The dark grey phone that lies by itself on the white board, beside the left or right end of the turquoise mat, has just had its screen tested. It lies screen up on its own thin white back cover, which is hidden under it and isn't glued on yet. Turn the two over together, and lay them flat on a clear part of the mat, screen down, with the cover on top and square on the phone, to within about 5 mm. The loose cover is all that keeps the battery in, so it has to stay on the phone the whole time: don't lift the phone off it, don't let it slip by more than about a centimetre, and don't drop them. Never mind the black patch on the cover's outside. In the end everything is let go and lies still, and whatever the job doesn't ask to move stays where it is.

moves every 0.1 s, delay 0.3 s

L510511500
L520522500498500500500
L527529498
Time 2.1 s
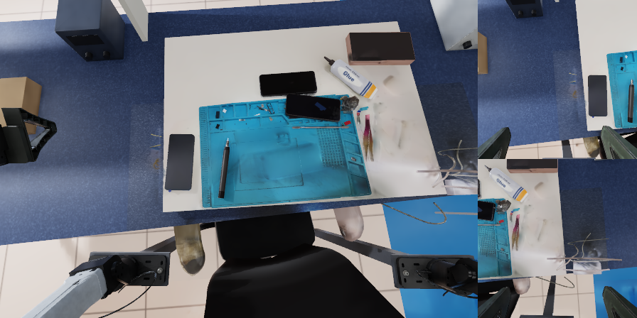C578 R636582279500589545600501499092 L415579282501587549600500499092

L519519498
L517519497498496501500
L519521498497496502500
L525528498495497502500
L516520499497496501500
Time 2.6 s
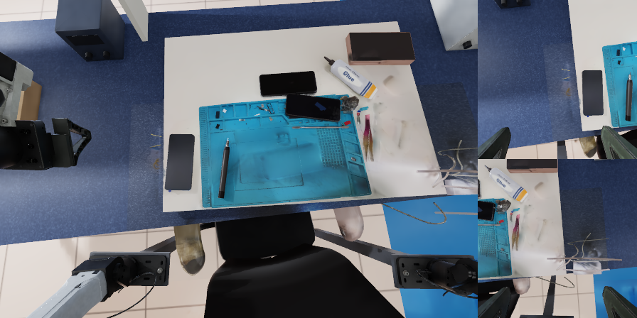C578 R636582279500589545600501499092 L423589282502589545600499496092

L514521500496496501500
L517525501494496502500
L523534500490497502500
L516526501492497502500
L514526501492496502500
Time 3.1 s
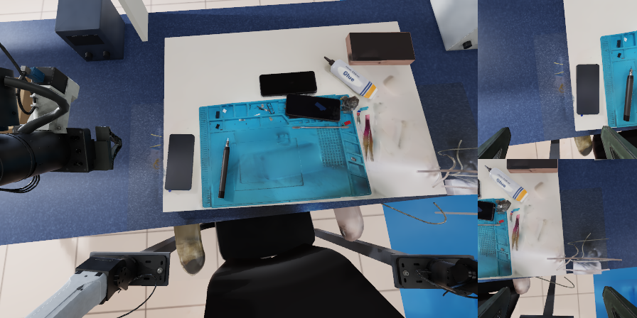C578 R636582279500589545600501499092 L432599281501592539600501496092

L517528501491497502500
L521536501488498502500
L515528500491498502500
L514528500492497502500
L516530500491498502500
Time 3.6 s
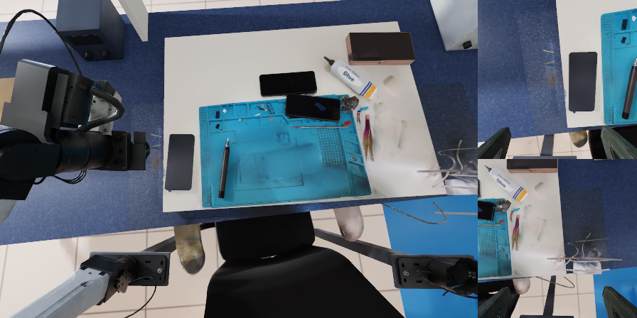C578 R636582279500589545600501500092 L441611281499597525600502496092

L519538500488498502500
L514530499490498502500
L513530499492498501500
L515532499493499500500
L516539498491499501500
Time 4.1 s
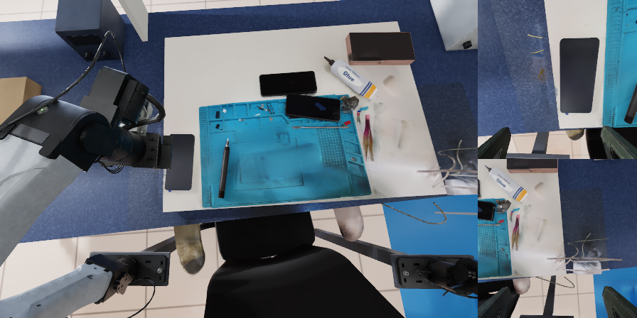C578 R636582279500589545600501500092 L447624281495599509600505496092

L512532496492499501500
L509527497495499500500
L507522498
L506522497
L505521496
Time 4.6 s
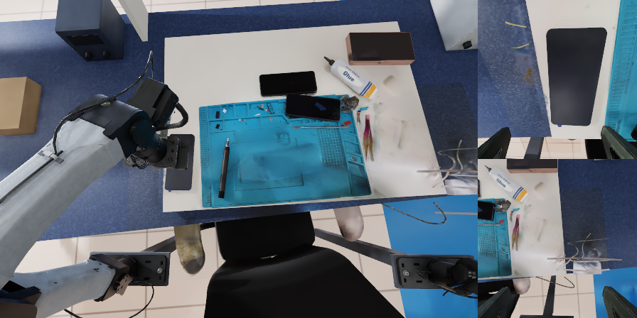C578 R636582279500589545600501500092 L451637281492600500600508496092

L505518496
L505515497
L504513497
L504513497
L504513497
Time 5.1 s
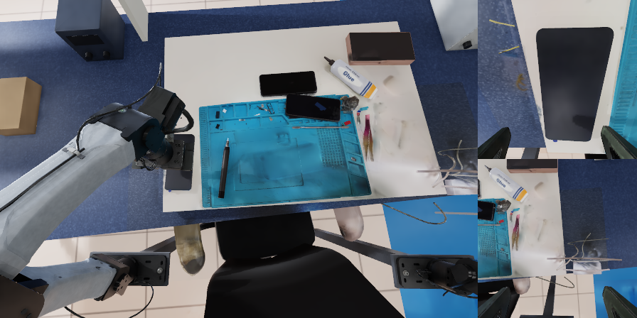C578 R636582279500589545600501500092 L452644281493600499600507496092

L504513497
L504510497
L503507496
L503505497
L503504497
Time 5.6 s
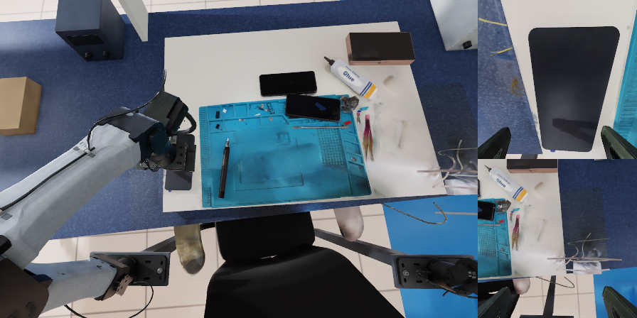C578 R636582279500589545600501500092 L453647281493600499600507496092

L503504498
L503504498
L503503498
L502502498
hold
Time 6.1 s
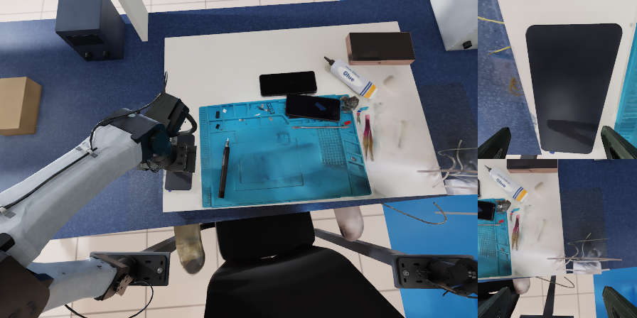C578 R636582279500589545600501500092 L453648281493600499600507496092

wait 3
L502500499
L505500498
L506499497
L504499498
L502499499
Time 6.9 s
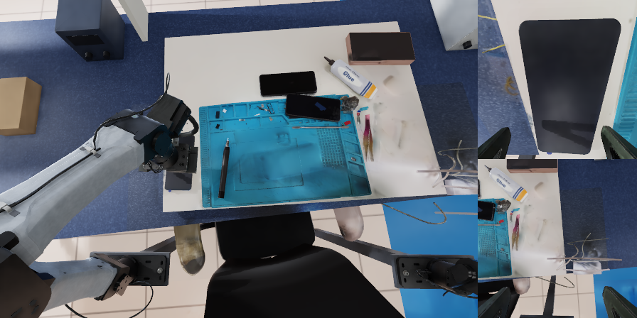C578 R636582279500589545600501500092 L454649280493600498600507496092

hold
hold
L500502500
L500505500
L500506500
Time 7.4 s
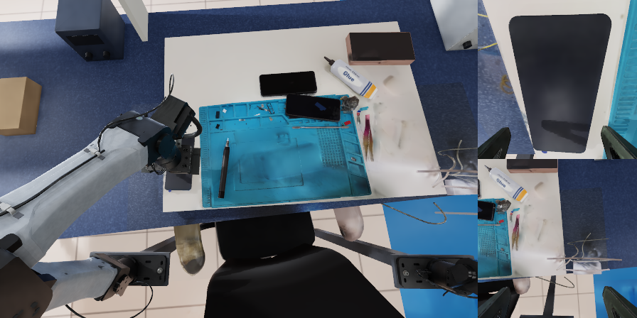C578 R636582279500589545600501500092 L456649279493600498600507496092

L499507499
L499508499
L499507499
L499507499
L500507500
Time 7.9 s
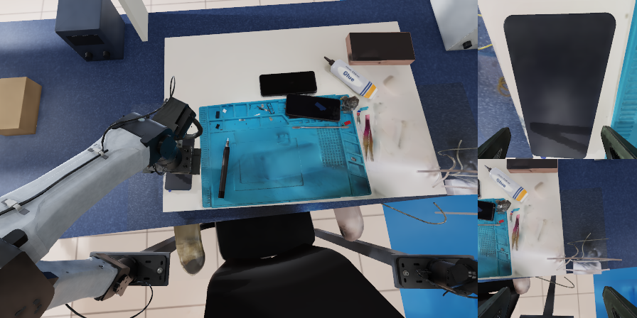C578 R636582279500589545600501500092 L456651279493600499600507497092

L500506500
L499507500
L499508500
L500507499
L499506499
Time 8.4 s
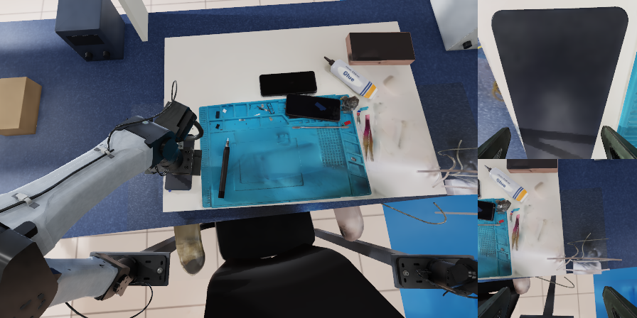C578 R636582279500589545600501500092 L456654279493600498600507497092

L500500500
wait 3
L494500504500497500500
L487499506500494500500
L481499508500492500500
L477499510500491500500
L475499510500490500500
L476499509501491501500
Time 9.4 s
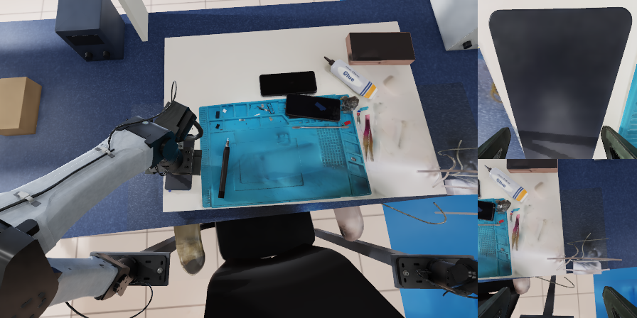C578 R636582279500589545600501500092 L455654280494600498600506498092

L481499507501493501500
L483499506501494501500
L483499506501494501500
L482499505501494501500
L483499505500494501500
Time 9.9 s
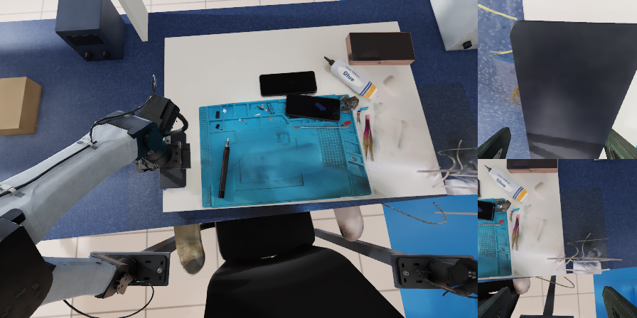C578 R636582279500589545600501500092 L448654282495600497600505508092

L487499504500496501500
L490498503501497501500
L495498502501499501500
L498498501500500501500
L501498500501501501500
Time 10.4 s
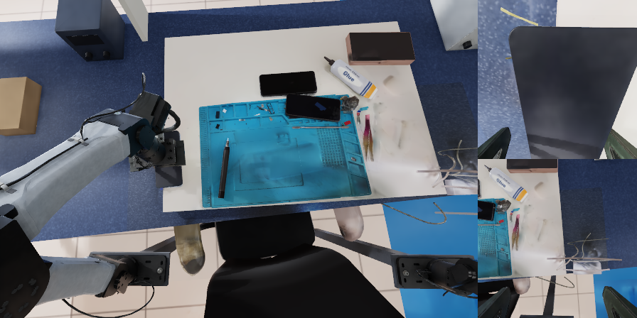C578 R636582279500589545600501500092 L445654283495600497599505513092

hold
L499498501
L498498501
L498499501
L498498501
L498498501
L498498501
L498498501
L498498501
L498498501
L499499501
L499498501
L499499501
L499499501
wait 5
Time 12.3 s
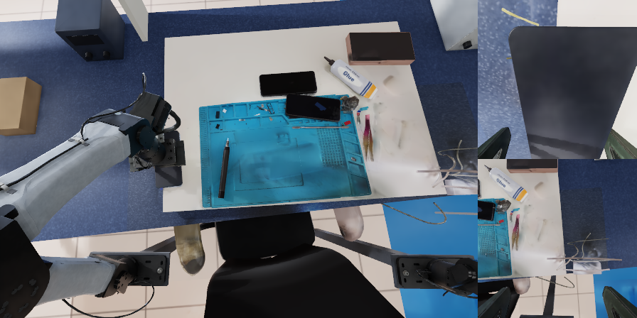C578 R636582279500589545600501500092 L445654283494600497599506513092

hold
L504494501502501499500
L508489502504503499500
L507480506507502497500
L506474508509501496500
L502477506509498489500
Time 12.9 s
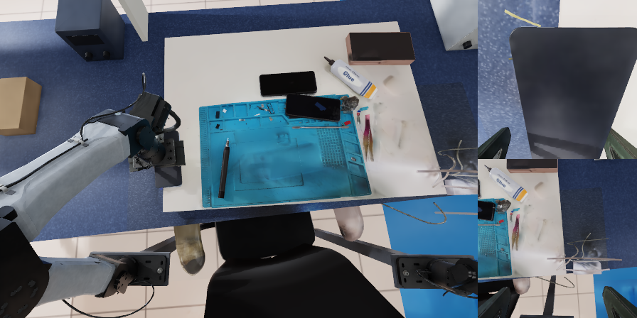C578 R636582279500589545600501500092 L445654283494600499599506513092

L499483503508496483500
L497490499506496478500
L497493497504496475500
L500494497504498473500
L502493497505499472500
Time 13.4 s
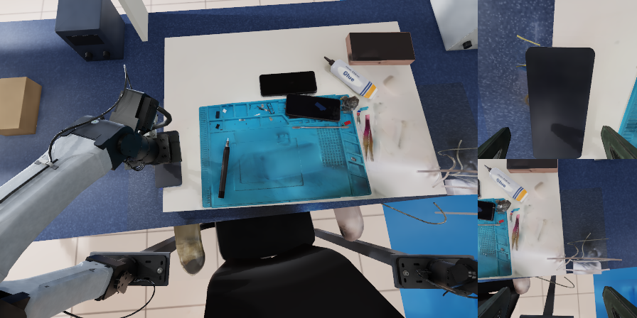C578 R636582279500589545600501500092 L445645286503599514599495515092

L502494497506499471489
L503494497507500471489
L503494497507500471482
L503494497507500470487
L502494498508500470484
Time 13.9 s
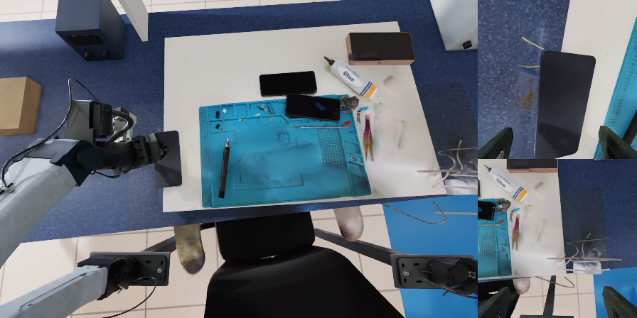C578 R636582279500589545600501500092 L440643286529593524591466523085

L502494498509500470489
L503494498510500470490
L503496498510500469494
L503499497509500469500
L503499497509500468500
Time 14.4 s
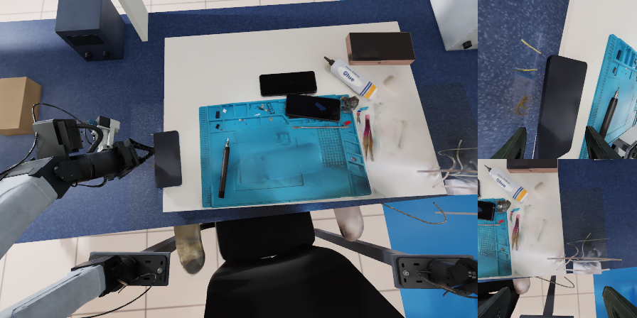C578 R636582279500589545600501500092 L436644286552577537574438525059

L504499497509500468500
L504498497510499468500
L504499496510499468500
L504499495509498467500
L506499494505499471500
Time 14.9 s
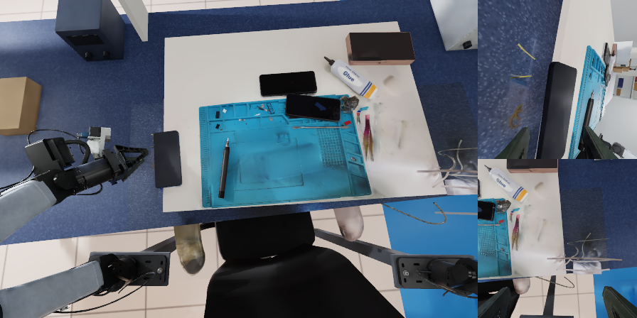C578 R636582279500589545600501500092 L433647286570552549550416520055

L507499492500500475500
L507499493499501479500
L504500494499501482500
L504503493498501482500
L503503493498501484500
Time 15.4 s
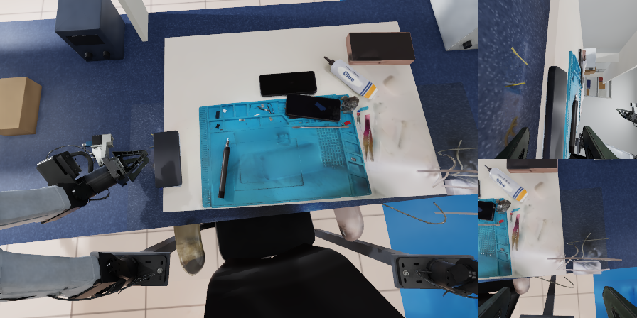C578 R636582279500589545600501500092 L433650287577528557528404509055

L504502492495501485500
L504500492494502488500
L502498493496502490500
L502498494498502492500
L501497495499502493500
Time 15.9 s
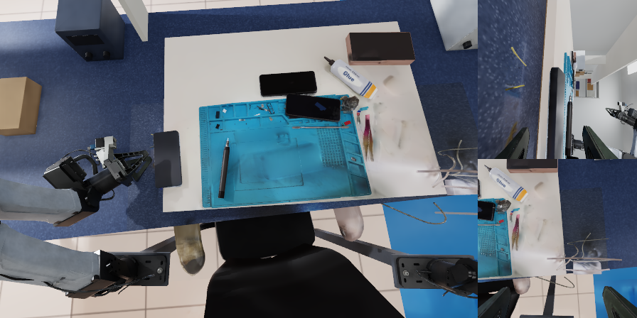C578 R636582279500589545600501500092 L433651287579518559518402507055

L502499494498502493500
L501498495500502495500
L501499497500502497500
L500499499
hold
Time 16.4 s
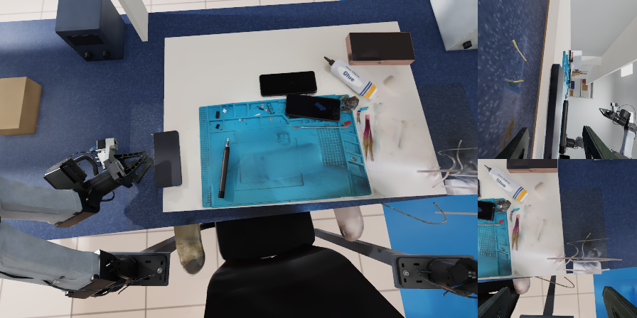C578 R636582279500589545600501500092 L434651286580516558512401510055

L498498503503500502500
L498499503503500502500
L498499503
L498500503
L499500502
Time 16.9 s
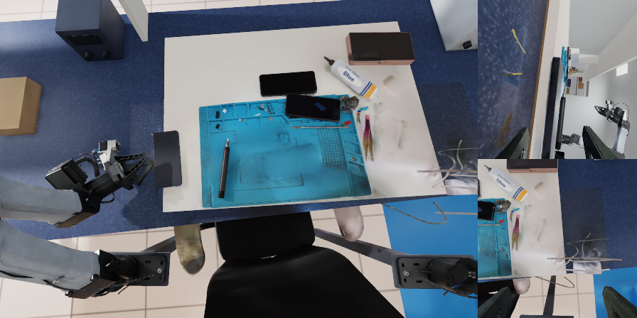C578 R636582279500589545600501500092 L434651285581514557509401512055

hold
hold
hold
L509501498499503500500
L517501497499506500500
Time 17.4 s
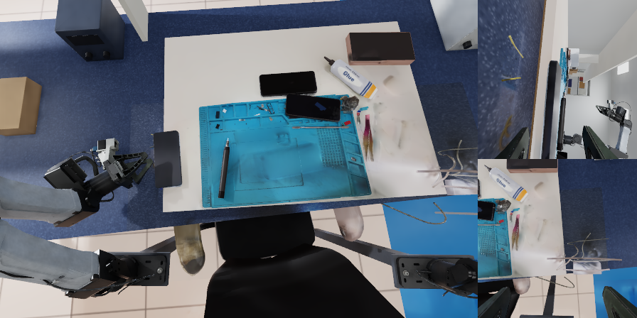C578 R636582279500589545600501500092 L434650286581514557510401509055

L517500497499506500500
L519501497499507500500
L518501496499507500500
L518500496499507500500
L513500498500505500500
L508499499501503501500
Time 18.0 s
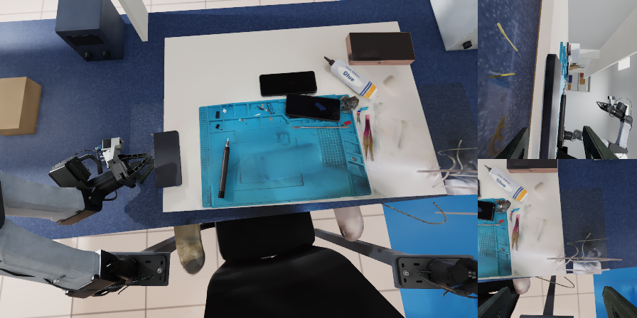C578 R636582279500589545600501500092 L438651285584514553510401509055

L505499499
L505500499
L505500499499502500460
L505500499499502500460
L504499500500501500467
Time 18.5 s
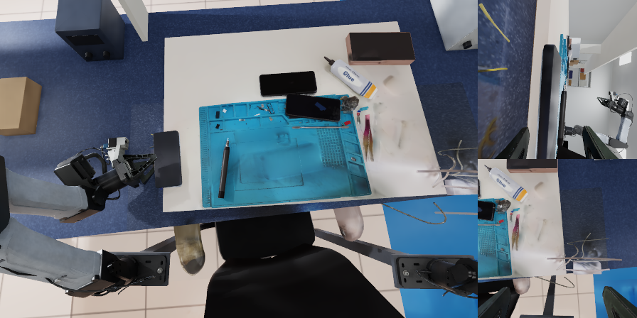C578 R636582279500589545600501500092 L440651285586514550511401508055

L502498501501501501485
L501500500499500500490
L501500499499500499490
L501500499499499500490
L501498498
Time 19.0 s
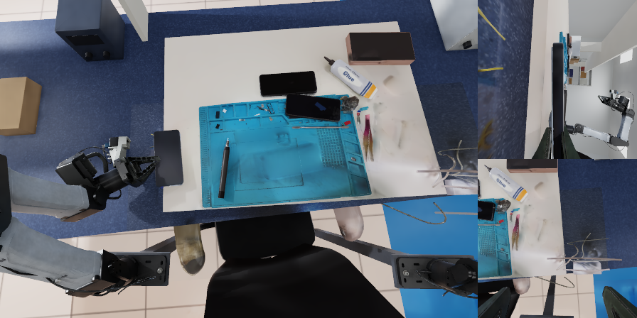C578 R636582279500589545600501500092 L441651285586514548511401507011

L501495496
L501490497
L501485498
L500487499
L501489499
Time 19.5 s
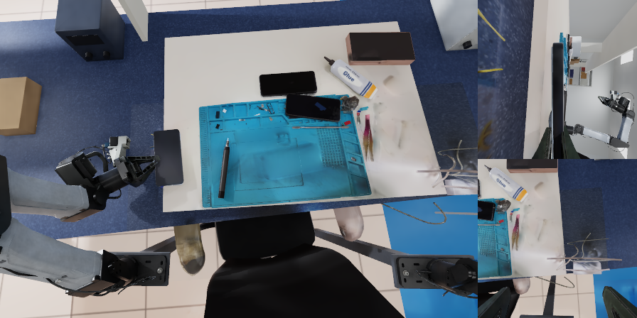C578 R636582279500589545600501500092 L441650285586515549512401509011

L501493498
L501494498
L501494498502502499490
L501493498503502499490
L500493500505502500490
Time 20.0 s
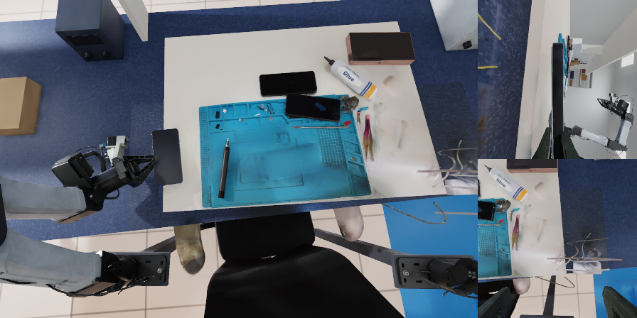C578 R636582279500589545600501500092 L441648285585516550512401511011

L500494501505502500490
L500495500503501499490
L500497501
hold
hold
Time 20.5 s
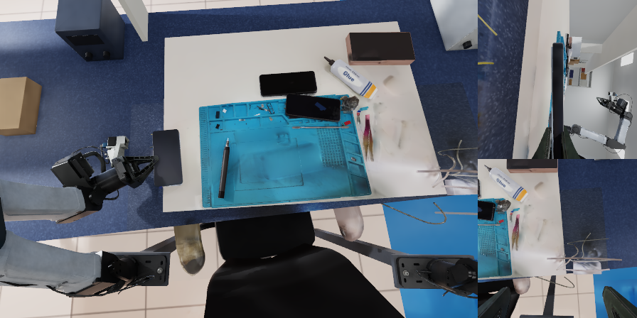C578 R636582279500589545600501500092 L441647284586515549512401510011

L500501499
L500502499
hold
hold
hold
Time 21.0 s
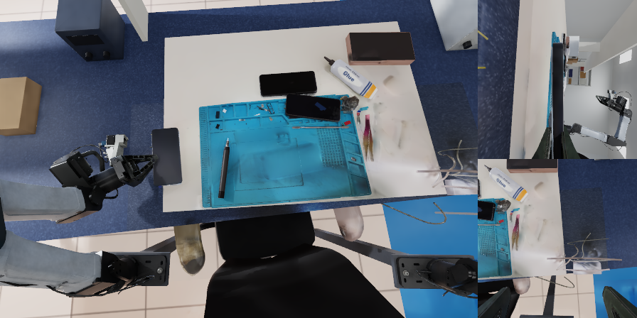C578 R636582279500589545600501500092 L441646285586514549511401508011

hold
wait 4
L501491499505501507490
L502481499510501513490
L502469503521502520490
L504465505526503524490
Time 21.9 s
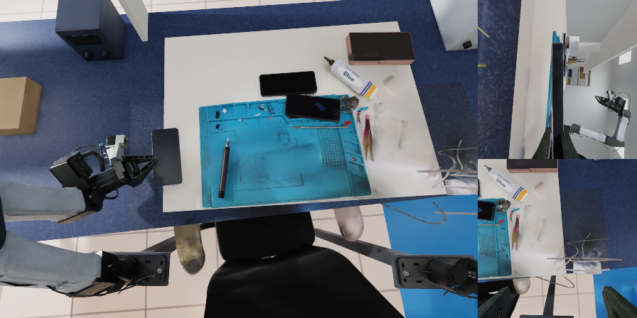C578 R636582279500589545600501500092 L442647284586514548510401511011

L509469501523503524491
L511472500522503524490
L513474498521502524491
L514476497520501524491
L516478496519501524491
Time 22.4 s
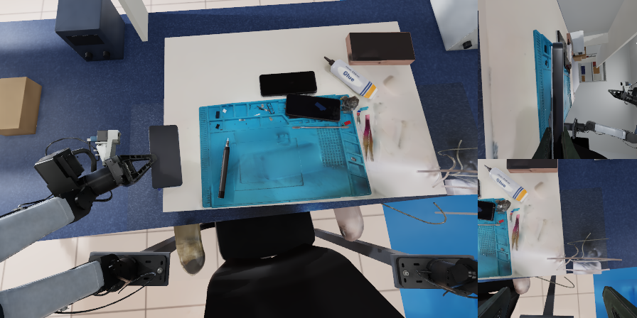C578 R636582279500589545600501500092 L445635282584523549530405493011

L516479497518500523491
L517481496518499523490
L518482497518498523491
L519483497518497524490
L518485498518496524490
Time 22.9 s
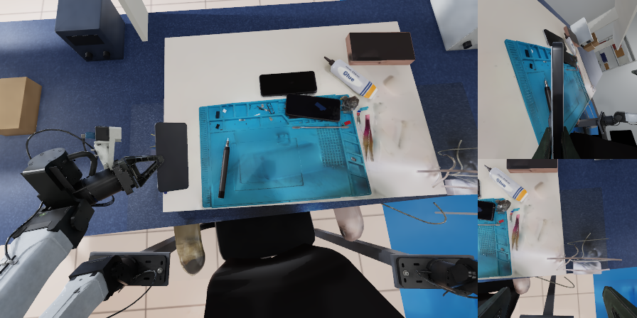C578 R636582279500589545600501500092 L454624279580532550551420468011

L517484500519495524491
L517481503521494524491
L517478505523493523491
L517474507525492523491
L518472509526491522490
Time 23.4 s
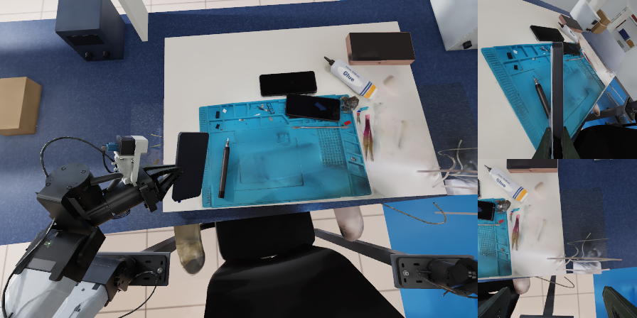C578 R636582279500589545600501500092 L467620271575542550566443450011

L518471509526490522491
L517473510526489521490
L517474511527489520490
L517476511527489520491
L519475511528490519491
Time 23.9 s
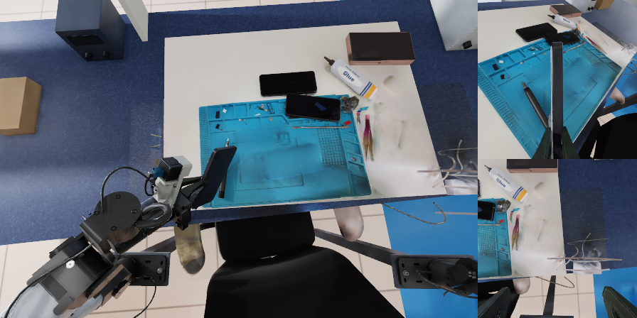C578 R636582279500589545600501500092 L480618265568549554571472436011

L521475510528490517490
L521476509528490517490
L521479507527491517491
L522480507527491517491
L522482506527492516491
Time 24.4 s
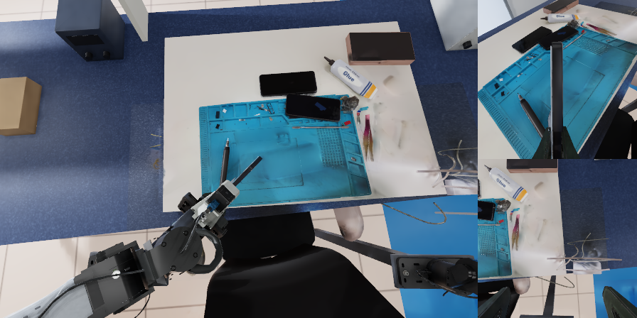C578 R636582279500589545600501500092 L494620259556552565570512430011

L523484505527492516491
L522486504527493517491
L521489503526493517491
L520491503526493517491
L520493503526494517491
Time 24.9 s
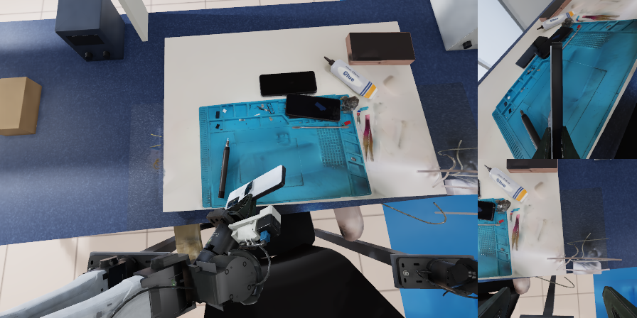C578 R636582279500589545600501500092 L507625255548546575560545434011

L518496502526494518491
L517498501526494519491
L515500501526494519490
L513502502525494520491
L510505502525494521491
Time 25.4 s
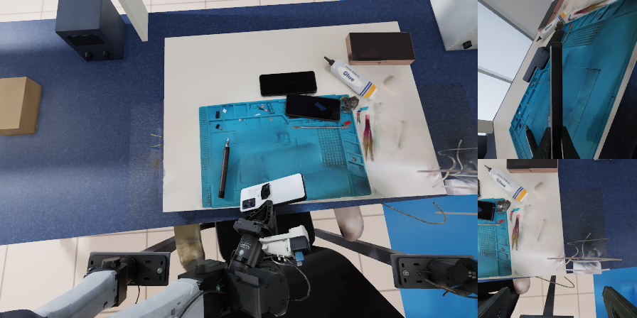C578 R636582279500589545600501500092 L518632252542537583544572446011

L508507502525494521491
L502500503520493517491
L499501503518493517491
L499498503517493514490
L500502502516493514491
